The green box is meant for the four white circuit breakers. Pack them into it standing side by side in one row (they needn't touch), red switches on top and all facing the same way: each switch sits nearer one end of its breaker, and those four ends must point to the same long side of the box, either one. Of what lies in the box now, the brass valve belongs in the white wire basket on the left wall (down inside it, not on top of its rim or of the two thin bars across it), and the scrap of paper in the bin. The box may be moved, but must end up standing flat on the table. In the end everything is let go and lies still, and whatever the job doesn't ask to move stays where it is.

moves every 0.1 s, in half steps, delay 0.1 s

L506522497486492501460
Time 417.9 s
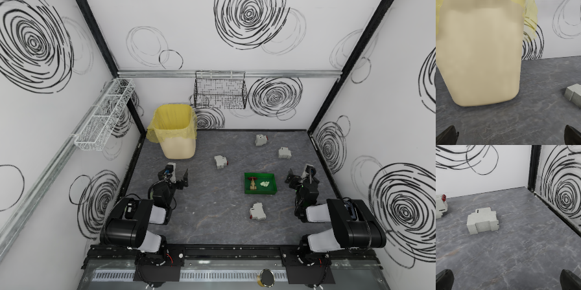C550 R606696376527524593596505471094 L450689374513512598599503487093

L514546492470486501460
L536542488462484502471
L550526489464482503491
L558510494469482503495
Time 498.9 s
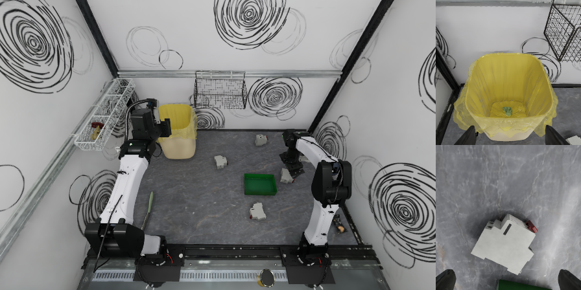C550 R596702381517598502526497403090 L440628395499537593600500501059

R491496509508440523500
R491496509511440522500
R491496511511440522500
R492498510513440521500
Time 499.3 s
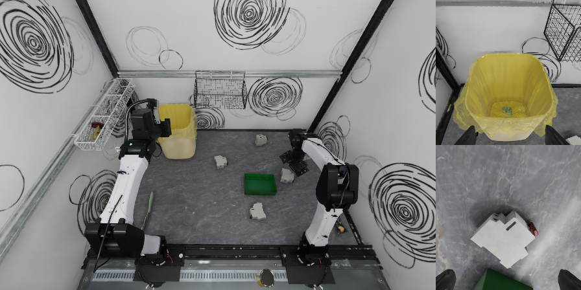C550 R596700380508599506550501414090 L440628395499537593600500501059

R494496510514440519500
R494496510516438520500
R495496513519438520500
R495498513519438520500
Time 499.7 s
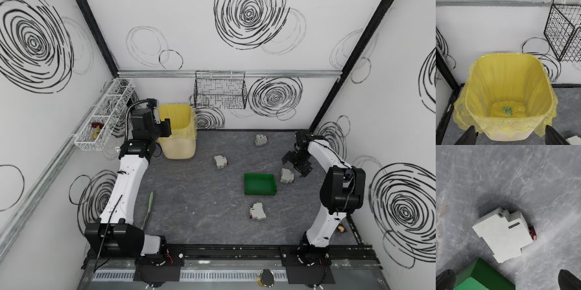C550 R598698380499599510571508430090 L440628395499537593600500501059

R496502511520438518500
R495502513523438517500
R496502511523438517500
R495500513524438518500
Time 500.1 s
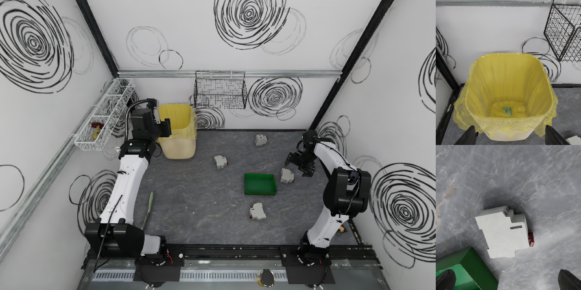C550 R599698379490599513586515452090 L440628395499537593600500501059

R497502514525438516500
R495504513525438516500
R495504513528438516500
R495504513528440516500
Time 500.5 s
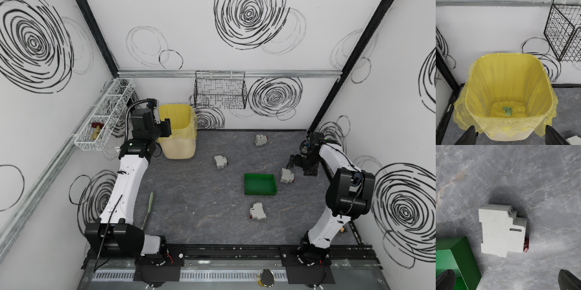C550 R601699378481597516595522477090 L440628395499537593600500501059

R493508512528440516500
R491510511530440517500
R490514513530438517500
R489518512529438518500
